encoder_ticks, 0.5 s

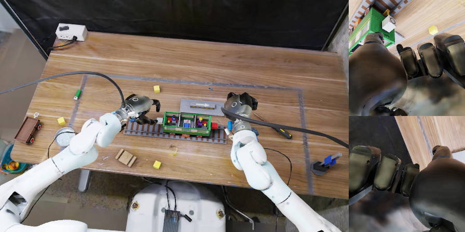R joints -54 -50 -25 -136 -95 -13 49, 547 -205 202, 48 -20 -86, -87 -26 -42, 39, tips 33 -133 245, 35 -183 246, 32 -137 144, 51 -142 133, 63 -144 118. L joints 47 66 32 -129 19 21 -20, 506 117 142, 6 -37 -93, 100 0 6, 34, tips -43 143 235, -43 187 235, -17 148 143, 1 156 132, 19 161 122. Camera 32 1 1135, 43 4 -90, 9 -100 0
1431,1475,1768,504,973,1895,2607,39,33,-133,245,35,-183,246,32,-137,144,51,-142,133,63,-144,118,2587,2794,2415,577,2268,2290,1822,34,-43,143,235,-43,187,235,-17,148,143,1,156,132,19,161,122

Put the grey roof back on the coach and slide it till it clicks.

1667,1782,1661,711,1006,1871,2749,42,34,-134,245,35,-183,246,32,-137,144,51,-142,133,63,-144,118,2587,2793,2415,577,2268,2290,1822,38,-43,144,235,-43,187,235,-17,148,143,1,156,132,19,161,122
